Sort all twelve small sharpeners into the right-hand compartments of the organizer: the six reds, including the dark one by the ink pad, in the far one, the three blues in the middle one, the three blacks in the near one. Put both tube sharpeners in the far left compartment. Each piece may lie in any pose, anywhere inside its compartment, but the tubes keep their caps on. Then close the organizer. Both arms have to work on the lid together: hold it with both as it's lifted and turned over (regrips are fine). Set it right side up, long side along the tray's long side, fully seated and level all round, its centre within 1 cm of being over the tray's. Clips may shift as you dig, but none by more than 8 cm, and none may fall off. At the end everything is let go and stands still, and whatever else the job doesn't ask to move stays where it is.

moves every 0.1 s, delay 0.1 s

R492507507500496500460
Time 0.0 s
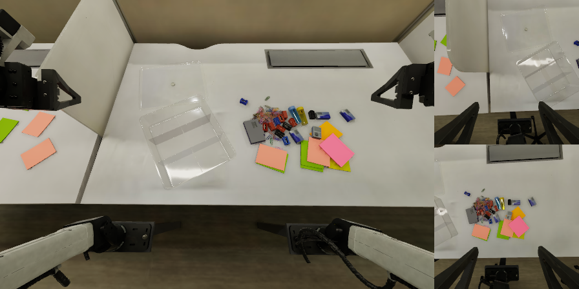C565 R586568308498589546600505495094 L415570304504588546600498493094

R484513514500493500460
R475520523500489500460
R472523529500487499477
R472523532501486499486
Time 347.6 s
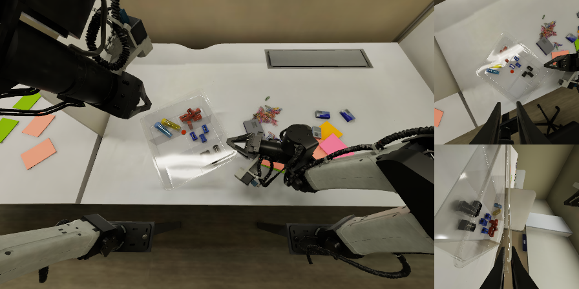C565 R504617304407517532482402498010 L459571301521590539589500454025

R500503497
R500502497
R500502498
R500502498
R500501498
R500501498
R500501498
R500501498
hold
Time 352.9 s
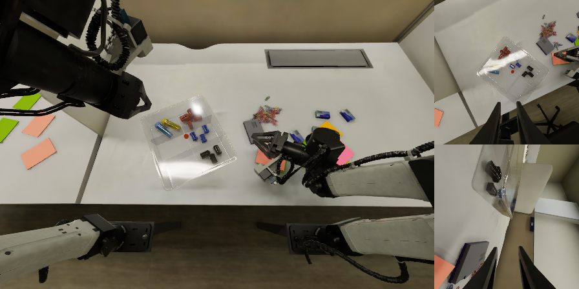C565 R525622311418524552475403505033 L459571301521590539589500454025

R498479509505501506500
R498479509505501506500
R498480508505501505500
R498480508505501505500
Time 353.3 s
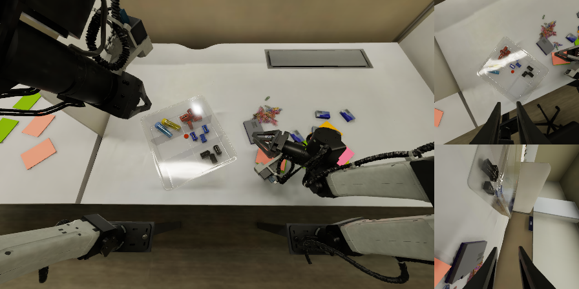C565 R525621311418523553476403504033 L459571301521590539589500454025

R498480508505501505500
R498481508505501505500
R498481508505501505500
R498481508504501505500
R498481508504501505500
R498482508504501505500
R498482508504501505500
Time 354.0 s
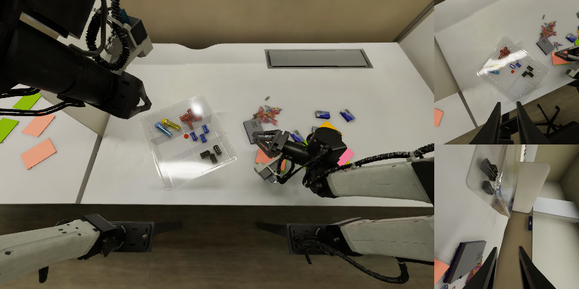C565 R525621311418522553476403504033 L459571301521590539589500454025

R498483508504501505500
R498483508504501505500
R498483508504501505500
R498483508504501505500
R498483508504501505500
R498484507504501504500
R498488506504500503500
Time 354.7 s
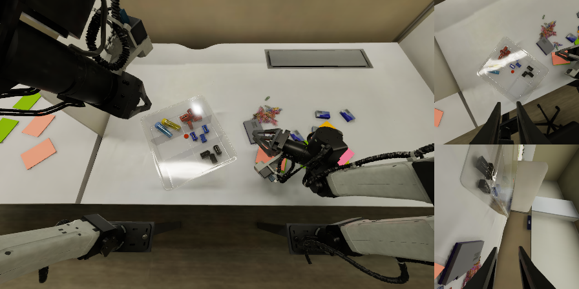C565 R525619312418520553478402503033 L459571301521590539589500454025

R499493503
R499496502
R499498501
R499498501
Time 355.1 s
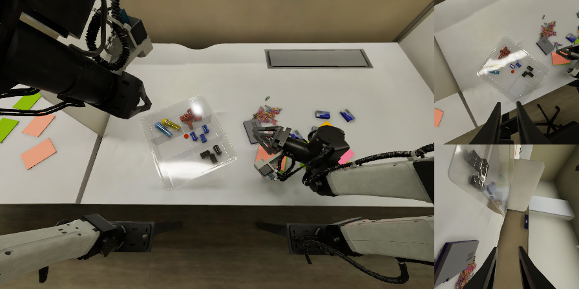C565 R525617313418517554480402501033 L459571301521590539589500454025

hold
hold
hold
hold
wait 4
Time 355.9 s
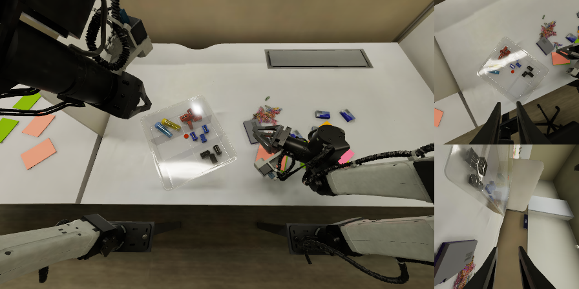C565 R525616313418517554480402500033 L459571301521590539589500454025

hold
hold
hold
hold
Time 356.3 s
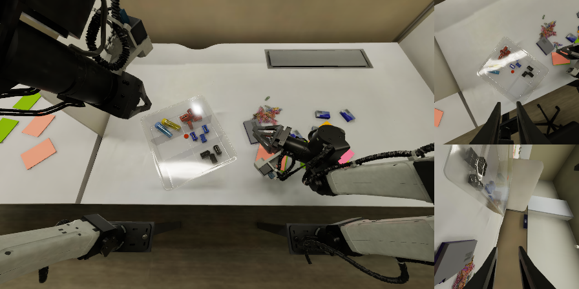C565 R525616313418516554480402500033 L459571301521590539589500454025

done
